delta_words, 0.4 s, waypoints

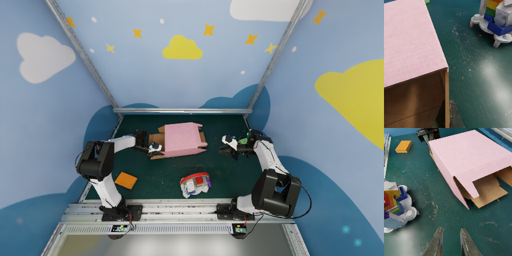R 185 621 341, -81 54 25, 30 0 95, 20. L -183 733 370, 88 48 -6, -14 12 -98, 3. Camera 800, 1 78 63, 100 -2 0

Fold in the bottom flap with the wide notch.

R right 0 tipaway 0 open 1 L left 6 near 21 tipnear 7 cw 1 tipright 1 close 3
